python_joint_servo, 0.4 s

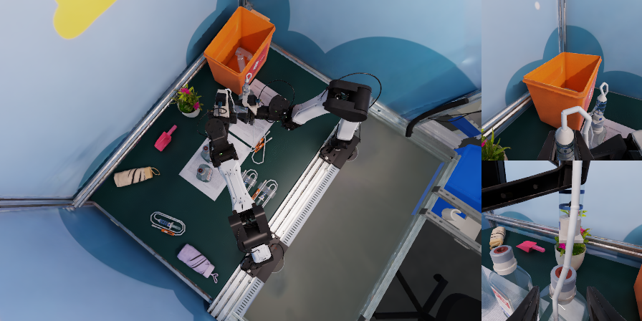R joints 22 109 41 65 -7 -1, 449 -103 157, 88 47 -4, 48 -88 0, 44. L joints -32 119 89 23 27 3, 473 -88 255, 50 -86 -10, -86 -51 0, 17. Camera 211 167 941, 11 -14 -98, -80 -60 0
right.servo_j([0.387, 1.899, 0.720, 1.138, -0.117, -0.017])
right.gripper.move(0.044)
left.servo_j([-0.566, 2.070, 1.550, 0.407, 0.466, 0.053])
left.gripper.move(0.017)

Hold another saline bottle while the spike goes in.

right.servo_j([0.393, 1.943, 0.807, 1.093, -0.107, -0.016])
left.servo_j([-0.564, 2.069, 1.497, 0.459, 0.468, 0.044])
left.gripper.move(0.000)
